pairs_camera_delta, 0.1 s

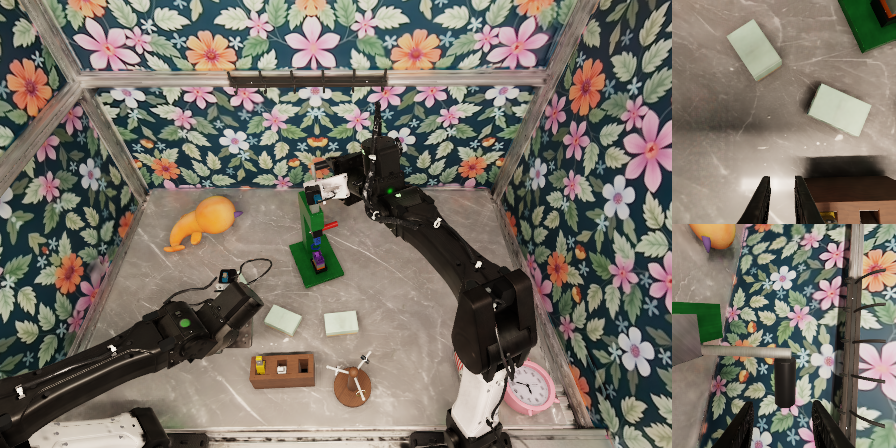R -8 -122 835, -56 -36 74, -14 -85 -51, 40. L -211 215 796, 0 15 99, 100 0 0, 18. Camera 885, -1 -64 -77

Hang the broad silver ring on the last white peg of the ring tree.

done
